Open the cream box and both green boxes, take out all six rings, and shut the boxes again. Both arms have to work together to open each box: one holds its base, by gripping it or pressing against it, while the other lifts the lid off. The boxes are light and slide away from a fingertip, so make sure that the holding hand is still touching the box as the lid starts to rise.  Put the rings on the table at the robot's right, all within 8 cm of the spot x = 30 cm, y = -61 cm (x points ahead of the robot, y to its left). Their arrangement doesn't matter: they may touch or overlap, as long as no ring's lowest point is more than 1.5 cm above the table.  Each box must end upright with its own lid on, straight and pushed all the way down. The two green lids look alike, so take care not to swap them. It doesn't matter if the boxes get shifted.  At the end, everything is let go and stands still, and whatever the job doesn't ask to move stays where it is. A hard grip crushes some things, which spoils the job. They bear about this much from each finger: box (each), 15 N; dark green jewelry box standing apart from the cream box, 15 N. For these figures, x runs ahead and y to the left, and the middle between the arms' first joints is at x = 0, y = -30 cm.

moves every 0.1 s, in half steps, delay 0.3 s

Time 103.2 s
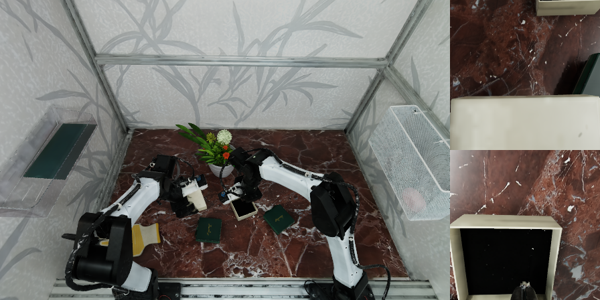C551 R522709358488599501459494591004 L475701351548586519537500407088

R492478504503500505500
R498492499
hold
R501504498
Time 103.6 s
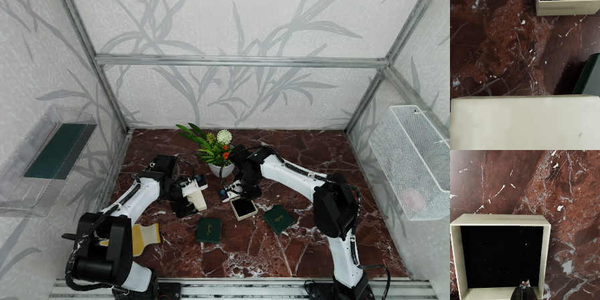C551 R521704359485599503459491591004 L475701351548586519537500407088

R500504500
R500504500
R500504500
R500504500
R500504500
R500504500
R500504500
R500504500
R520498502500498500500
R539492502500496500500
R571482502500502500500
R595470505503508499500
R615464509503524499500
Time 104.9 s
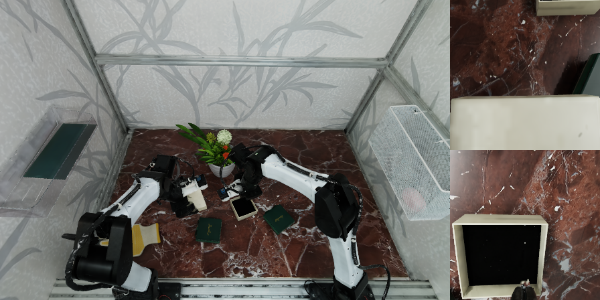C551 R522704358485599502460492591004 L475701351548586519537500407088

R627468511503536499500
R636480508501544496500
R639490506501548496500
R637496506501550496500
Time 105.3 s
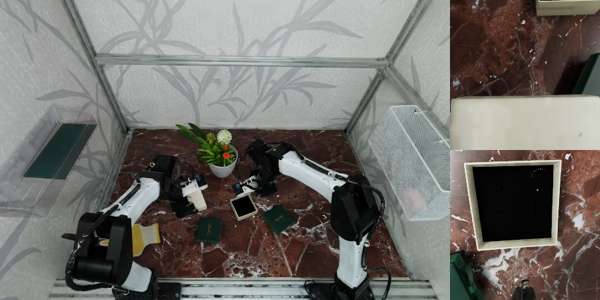C551 R539699360485599504471491595004 L475701351548586519537500407088

R637500510503550497500
R637502512503550497500
R638504515505550497500
R627516517508548496500
